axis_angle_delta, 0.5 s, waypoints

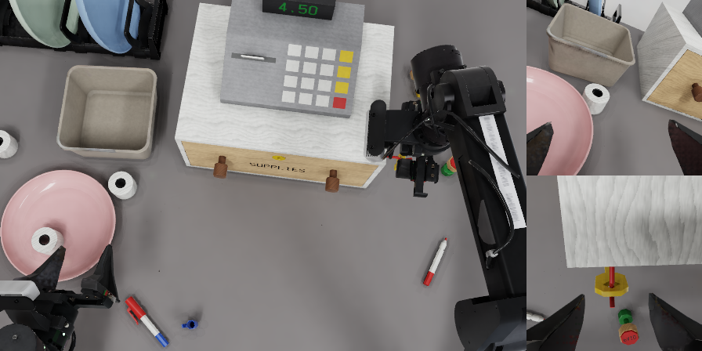R 435 -227 137, 6 -1 -100, 100 -7 6, 49. L 242 270 127, 93 -13 -35, 2 -92 40, 86. Camera 160 5 907, 28 0 -96, 6 -100 2

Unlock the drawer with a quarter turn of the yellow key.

right position: -0.4 0.2 -3.0; rotation: 0.09 1.00 0.03 3.5; gripper: 4.9
left position: 0.0 0.0 0.0
